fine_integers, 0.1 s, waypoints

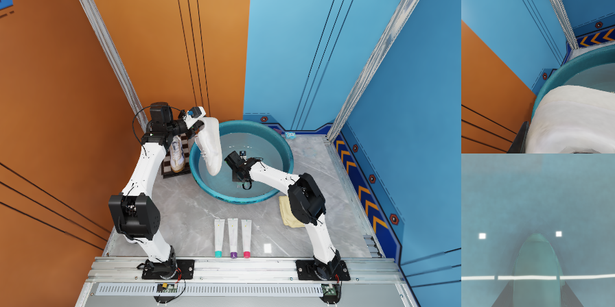R 408 3 57, 49 -2 -87, -2 -100 2, 44. L 476 169 374, 60 -78 -20, -74 -43 -52, 16. Camera -124 57 882, 64 1 -77, 1 -100 0
40788,285,5665,30179,-206,7891,4449,47595,16869,37417,16827,-15256,18296,1624

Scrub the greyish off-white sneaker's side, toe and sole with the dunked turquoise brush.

40858,221,9629,30457,918,8211,3420,47573,16826,37368,16817,-15357,18250,0
